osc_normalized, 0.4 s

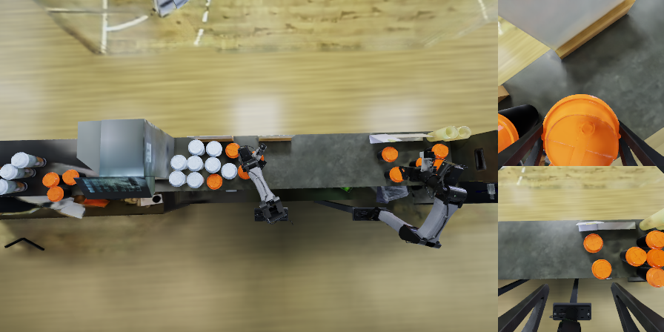R 270 -354 328, 48 0 -88, 1 -100 1, 92. L 346 404 106, 30 -25 -92, -57 -82 3, 87. Camera 197 450 1398, 8 0 -100, 0 -100 0

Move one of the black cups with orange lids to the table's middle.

[0.000, 0.000, 0.000, 0.000, 0.000, 0.000, -1.00, -0.003, -0.042, 0.056, 0.006, 0.002, -0.006, -0.86]
